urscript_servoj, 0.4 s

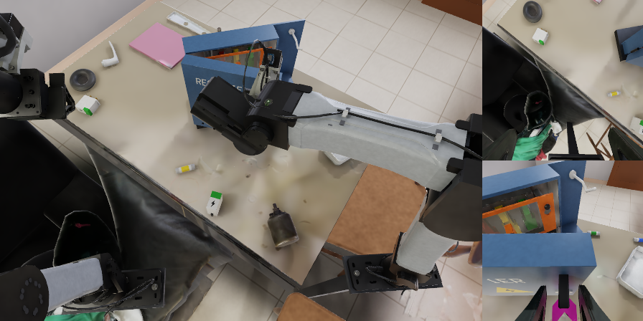R joints 59 107 96 -58 57 66, 328 -32 222, 82 -26 -52, -30 -95 -1, 34. L joints 13 76 98 -85 5 11, 266 359 304, 46 2 -89, 2 -100 -1, 92. Camera -60 53 693, 46 -5 -88, -6 -100 2
servoj([1.0378, 1.8683, 1.6696, -1.0162, 0.9880, 1.1545]) # right
rq_move(162) # right
servoj([0.2341, 1.3213, 1.7149, -1.4868, 0.0926, 0.1978]) # left
rq_move(0) # left

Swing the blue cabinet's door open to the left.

servoj([1.0577, 1.8764, 1.6701, -1.0320, 1.0228, 1.1850]) # right
rq_move(161) # right
